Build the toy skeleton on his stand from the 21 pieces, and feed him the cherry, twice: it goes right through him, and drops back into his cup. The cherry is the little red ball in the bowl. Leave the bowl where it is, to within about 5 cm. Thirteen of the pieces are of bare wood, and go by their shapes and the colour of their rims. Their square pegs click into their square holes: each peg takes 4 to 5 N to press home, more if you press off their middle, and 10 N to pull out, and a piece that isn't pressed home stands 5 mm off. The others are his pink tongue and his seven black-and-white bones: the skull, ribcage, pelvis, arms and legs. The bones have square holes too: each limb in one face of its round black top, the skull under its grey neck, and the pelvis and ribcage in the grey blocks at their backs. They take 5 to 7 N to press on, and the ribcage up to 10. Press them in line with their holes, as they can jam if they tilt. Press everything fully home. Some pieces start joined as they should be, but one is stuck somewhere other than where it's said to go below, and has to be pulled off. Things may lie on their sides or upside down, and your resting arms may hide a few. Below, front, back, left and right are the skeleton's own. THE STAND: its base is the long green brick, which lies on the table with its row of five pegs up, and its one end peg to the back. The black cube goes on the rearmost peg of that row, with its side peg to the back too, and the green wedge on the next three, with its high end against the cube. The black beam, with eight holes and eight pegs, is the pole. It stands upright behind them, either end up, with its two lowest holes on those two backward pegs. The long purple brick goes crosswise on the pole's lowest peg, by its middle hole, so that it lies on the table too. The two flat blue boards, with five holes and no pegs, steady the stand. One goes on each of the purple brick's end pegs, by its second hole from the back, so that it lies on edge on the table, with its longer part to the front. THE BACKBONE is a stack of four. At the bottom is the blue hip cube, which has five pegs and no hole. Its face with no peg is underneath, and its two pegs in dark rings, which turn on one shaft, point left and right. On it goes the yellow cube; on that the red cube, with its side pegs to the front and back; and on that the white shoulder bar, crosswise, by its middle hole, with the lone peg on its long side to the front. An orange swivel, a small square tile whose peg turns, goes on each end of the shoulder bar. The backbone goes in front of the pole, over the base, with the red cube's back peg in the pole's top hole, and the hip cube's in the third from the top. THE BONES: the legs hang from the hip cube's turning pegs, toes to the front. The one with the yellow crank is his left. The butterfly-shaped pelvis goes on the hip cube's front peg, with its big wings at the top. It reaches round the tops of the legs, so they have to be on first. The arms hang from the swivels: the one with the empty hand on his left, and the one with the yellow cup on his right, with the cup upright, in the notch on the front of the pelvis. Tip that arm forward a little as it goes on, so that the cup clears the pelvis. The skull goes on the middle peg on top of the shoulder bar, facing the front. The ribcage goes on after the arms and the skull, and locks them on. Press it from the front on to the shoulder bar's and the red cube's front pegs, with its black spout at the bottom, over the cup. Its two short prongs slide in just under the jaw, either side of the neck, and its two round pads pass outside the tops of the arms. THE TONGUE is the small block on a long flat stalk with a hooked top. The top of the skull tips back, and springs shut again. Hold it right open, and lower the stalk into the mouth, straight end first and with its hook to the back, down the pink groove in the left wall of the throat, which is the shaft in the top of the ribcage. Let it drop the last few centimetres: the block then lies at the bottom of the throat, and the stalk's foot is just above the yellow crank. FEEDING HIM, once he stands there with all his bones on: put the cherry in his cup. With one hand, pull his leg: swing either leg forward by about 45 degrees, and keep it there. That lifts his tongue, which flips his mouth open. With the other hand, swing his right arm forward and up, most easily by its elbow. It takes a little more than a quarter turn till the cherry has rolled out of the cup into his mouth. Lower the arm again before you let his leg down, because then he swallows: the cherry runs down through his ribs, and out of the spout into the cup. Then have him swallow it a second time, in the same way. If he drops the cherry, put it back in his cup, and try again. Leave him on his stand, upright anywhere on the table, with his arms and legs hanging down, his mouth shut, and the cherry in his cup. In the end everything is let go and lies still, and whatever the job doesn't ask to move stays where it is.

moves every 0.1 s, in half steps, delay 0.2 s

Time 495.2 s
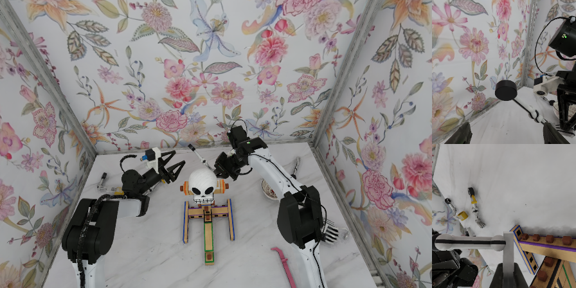C546 R494681379437577514567562460009 L464665393576481562562490422070

R498504500
R498504500
R498504500
R498504500
R498506500
R498504500 L513496511
R500506500 L529490522502502500500
R500506500 L536488530
R500506500 L540494529
R500506500 L531504522494500500500
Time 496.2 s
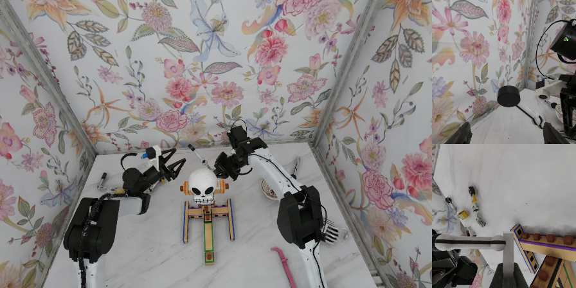C546 R494681379437576514567562460009 L467662396576479561561493421070

R500506500 L523510519494498502500
R500506500 L517512519494498502500
R500506500 L517510519494498502500
R500504500 L517506517
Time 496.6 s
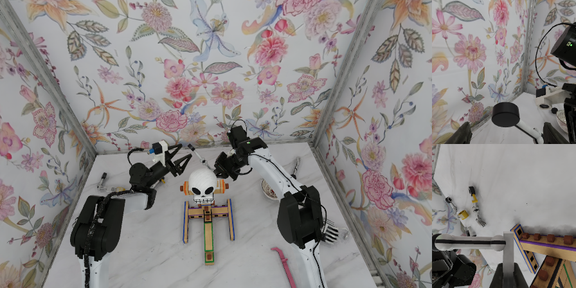C546 R494681379437576514567563460009 L471661399576478561561492421070

R500504500 L515506513
R500504500 L515506513
R500504500 L515508513
R500504500 L515508513
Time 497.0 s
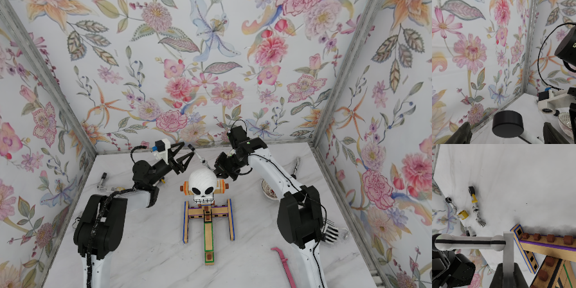C546 R494681379437576514567563460009 L473660401576478561561491421070

R500504500 L511510509
L506510504
L504510502
L504508502
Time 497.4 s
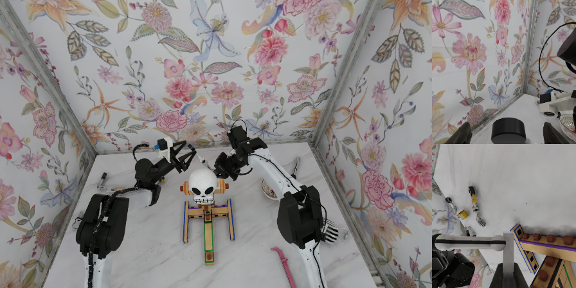C546 R494681379437576514567563460009 L475660402576479561561491421070

L504508502
L504508502
L504508502
L504508502
L504506500
L502504500
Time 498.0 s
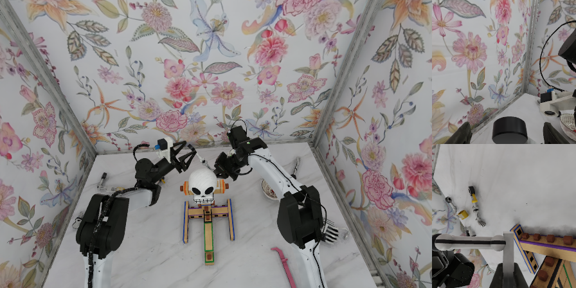C546 R494681379437576514567563460009 L475661402576480562561491422070

hold
hold
hold
L500500500500500500460
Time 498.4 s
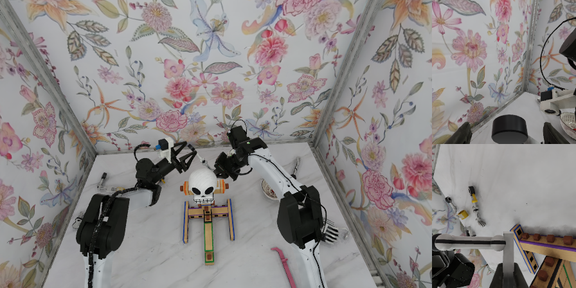C546 R494681379437576514567563460009 L475662402576480562561491422070

L500500500500500500460
L500500500500500500460
L498500502500500500468
L496500502500500500469
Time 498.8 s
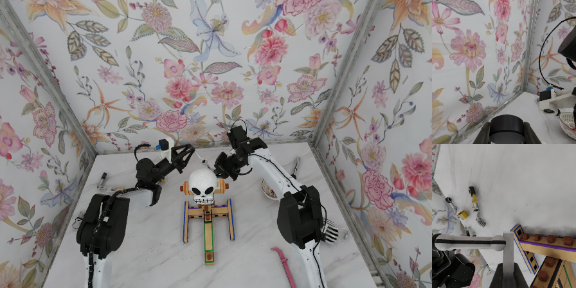C546 R494681379437576514567563460009 L475662402576480561561491421032

L498500502500500500469
L498500502500500500469
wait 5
R500502500498500500516 L493522512495498514490
R500502498498500500516 L485542523488494527490
R518482495498500500513 L477554519489496541490
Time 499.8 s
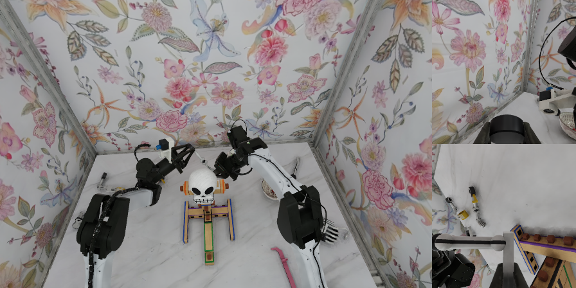C546 R494681380437576514567563460010 L476662402577481561561491421031

R538462494 L466552506493498550490
R548444503504502504500 L459530483501506552490
R553426515513504513500 L460500463511512551490
R540428531525502524477 L464466440523520548490
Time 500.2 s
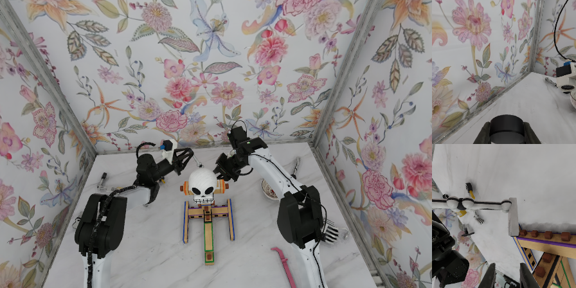C546 R497680378436576511567562460023 L470676406576506565565500424031

R522432535534500532477 L467458424527524546490
R504444536540496539493 L472466410529528544490
R494450538546496541500 L474476400528532540490
R494448536549494543500 L479478392530534536490
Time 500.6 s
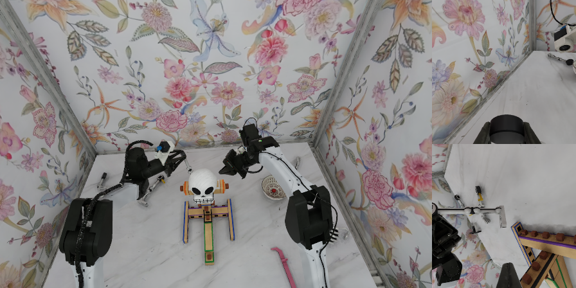C546 R501678381429568516560571463000 L464671400578515560557521421031

R496438532553494543500 L481474387532536532490
R499428522557492544500 L487470381536536526490
R501422510558490542500 L493466379537536522490
R501422510548494533500 L498474404527530514490
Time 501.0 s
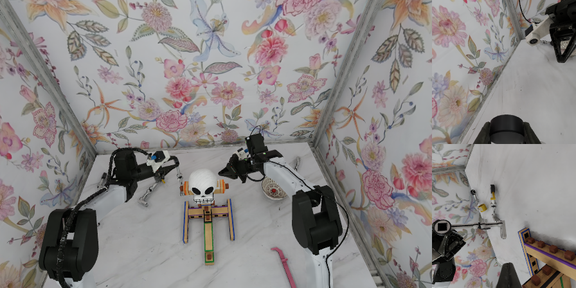C546 R500681382417552521547585477000 L460668387583521553541542419031

R504424500548492531500 L504476406527530512490
R509428489550492531500 L504480398529532510490
R511436485542494527500 L504486406522528507490
R513436479543492525500 L510482400524528503490
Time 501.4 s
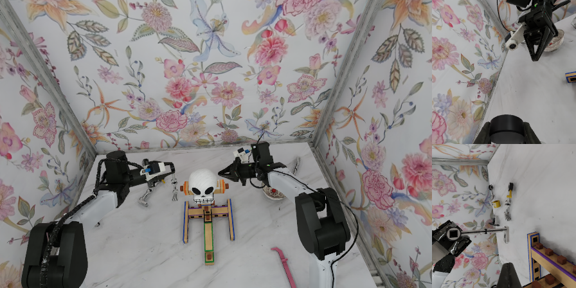C546 R500680378409534523534594495000 L459664375587521544525559423031

R512434473545490525500 L517482395526530502490
R514438469543492523500 L518490397522530501490
R514442461543492523500 L532494400518530497490
R515442457543490521500 L546502401512532495490
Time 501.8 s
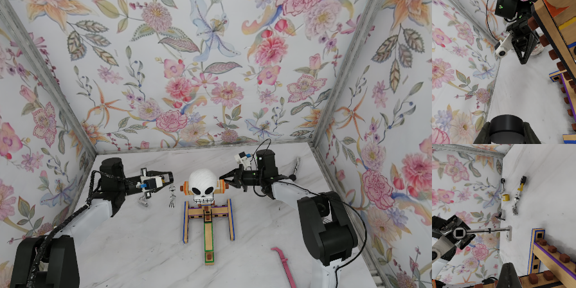C546 R501680372405523521525596509000 L460662364591518538516569429031

R517446451543490521500 L554512399506532494490
R518446441545488521500 L561512416500528492490
R516448433545488519500 L558510433495522492490
R514450435543490519500 L551510447489518489490
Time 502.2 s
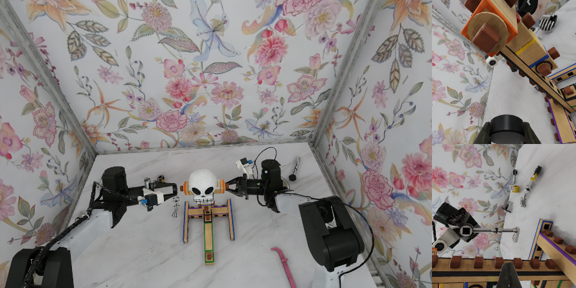C546 R503680362402512516516596524000 L468666353595517528508570429031

R511448445541492517500 L537504460489512491490
R507452454537494514500 L524504471488508493490
R504456462531496512500 L515506477488506493490
R504458470527498510500 L511510479488504495490
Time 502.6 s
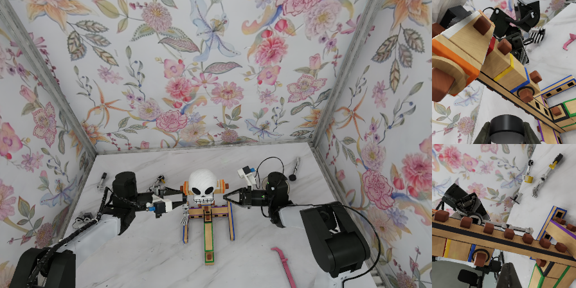C546 R504679353401505512509593536000 L474666349596516523506568427031

R503462478522500507500 L509514481488504495490
R499464486518502507500 L509520483488504497490
R495468492514502505500 L511524483490504497490
R492472494512502505500 L513528483490504497490
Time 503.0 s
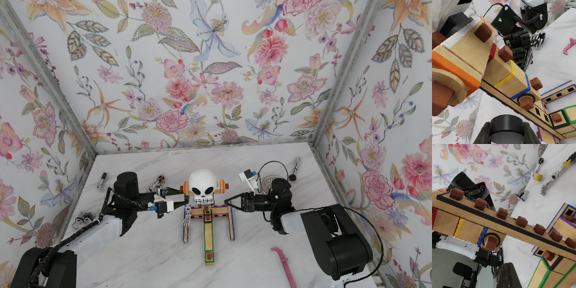C546 R505677348400501509505590543000 L476666349596514522507567426031

R494474494510504505500 L513530483490504497490
R494476494510504505500 L511528483492502498490
R496476496510506505500 L509524483492502500490
R498474502508506504500 L505518482494502500490
